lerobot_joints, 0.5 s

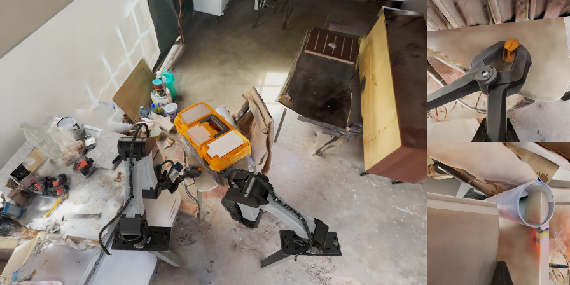R joints 65 153 41 79 67 103, 284 -73 -80, 97 -10 -21, -23 -29 -93, 0. L joints 0 146 27 69 34 34, 308 214 -135, 53 -57 -63, -73 -68 0, 16. Camera -151 34 910, 54 2 -84, 3 -100 -1
{"right_j1.pos": 64.5, "right_j2.pos": 152.7, "right_j3.pos": 40.9, "right_j4.pos": 78.6, "right_j5.pos": 66.9, "right_j6.pos": 102.8, "right_grip.pos": 0, "left_j1.pos": -0.2, "left_j2.pos": 146.0, "left_j3.pos": 26.9, "left_j4.pos": 69.0, "left_j5.pos": 34.3, "left_j6.pos": 34.2, "left_grip.pos": 17}

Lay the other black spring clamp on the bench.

{"right_j1.pos": 64.9, "right_j2.pos": 151.7, "right_j3.pos": 41.4, "right_j4.pos": 86.9, "right_j5.pos": 67.7, "right_j6.pos": 104.1, "right_grip.pos": 0, "left_j1.pos": 13.8, "left_j2.pos": 94.7, "left_j3.pos": 17.3, "left_j4.pos": 14.9, "left_j5.pos": 44.0, "left_j6.pos": 53.2, "left_grip.pos": 0}
